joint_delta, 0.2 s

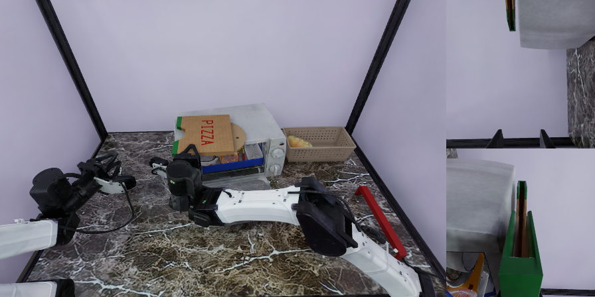R joints 71 146 120 29 72 -94, 366 112 219, 100 -5 1, -1 0 100, 15. L joints 2 68 16 53 26 91, 351 339 202, 91 -40 0, 0 0 -100, 32. Camera -159 22 684, 75 0 -66, -2 -100 -2

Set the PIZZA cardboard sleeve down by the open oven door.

R500475529443496496485 L500500500500500500501
